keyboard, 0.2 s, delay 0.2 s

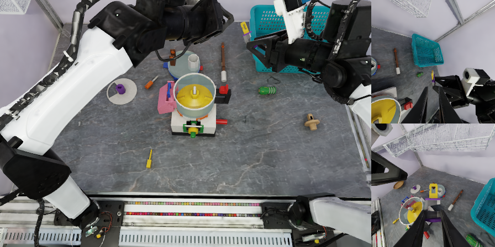R 156 414 377, -70 38 60, 71 28 65, 28. L 74 355 389, 73 46 51, 63 -73 -26, 20. Camera 693, -3 92 38, 100 3 0

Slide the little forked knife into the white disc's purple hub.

R> a4 r5 i1 q1 x28 L> x1
